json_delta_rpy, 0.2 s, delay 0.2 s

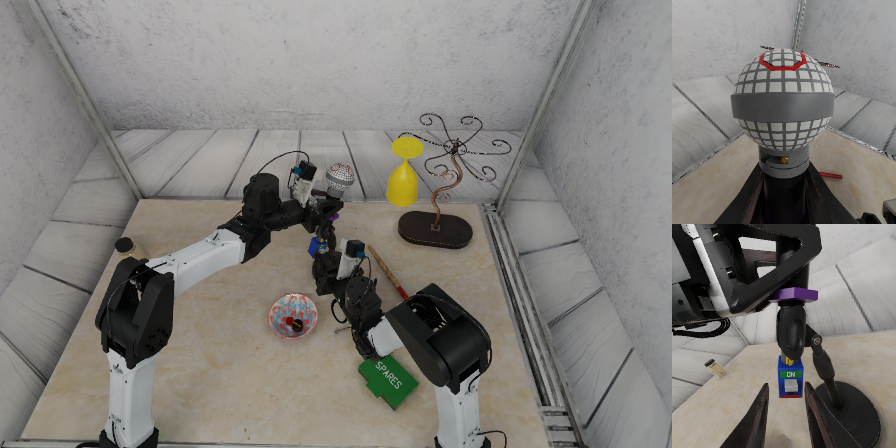R 416 -40 161, 89 46 1, 43 -81 -40, 37. L 498 -62 260, 49 -85 -17, -84 -52 17, 31. Camera -131 -80 895, 66 2 -75, 2 -100 -1

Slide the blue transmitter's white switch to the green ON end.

{"right": {"position": {"x": 0.1, "y": 0.1, "z": 0.4}, "grip": 0.39}, "left": {"grip": 0.17}}
